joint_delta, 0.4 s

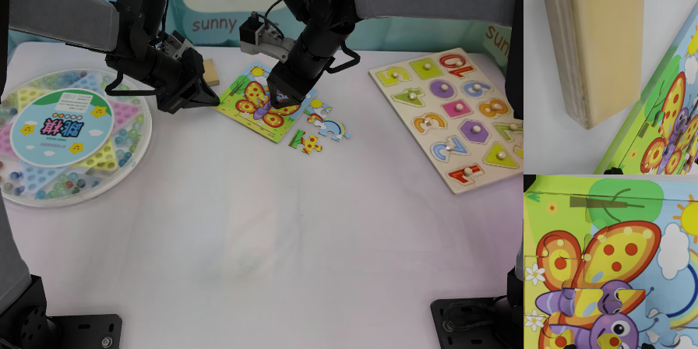R joints 32 124 95 -44 -9 -24, 393 -28 36, 15 30 -94, 84 -54 -4, 39. L joints -15 119 73 -19 38 -35, 403 96 17, 14 -66 -73, 14 -72 68, 0. Camera -61 44 533, 50 -5 -86, -5 -100 3

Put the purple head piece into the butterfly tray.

R511510500533523529497 L500500499492488493500
